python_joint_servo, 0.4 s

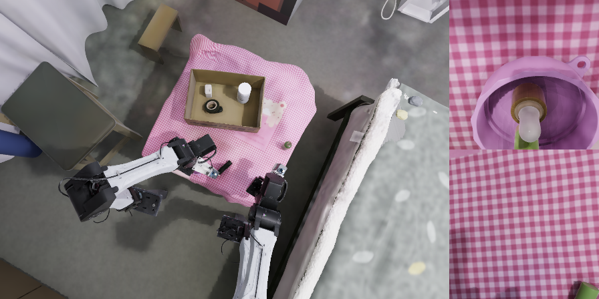R joints 0 50 25 -38 -1 18, 210 -228 68, 46 2 -89, -27 -95 -16, 29. L joints -42 95 57 -52 0 61, 203 50 44, 0 1 -100, -97 23 0, 14. Camera 154 -94 930, 15 4 -99, 29 -96 0
right.servo_j([-0.002, 0.867, 0.442, -0.667, -0.015, 0.308])
right.gripper.move(0.029)
left.servo_j([-0.732, 1.660, 0.991, -0.909, -0.005, 1.072])
left.gripper.move(0.014)

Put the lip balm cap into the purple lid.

right.servo_j([-0.095, 0.770, 0.426, -0.667, -0.348, -0.063])
right.gripper.move(0.034)
left.servo_j([-0.727, 1.665, 0.988, -0.889, 0.002, 1.078])
left.gripper.move(0.000)
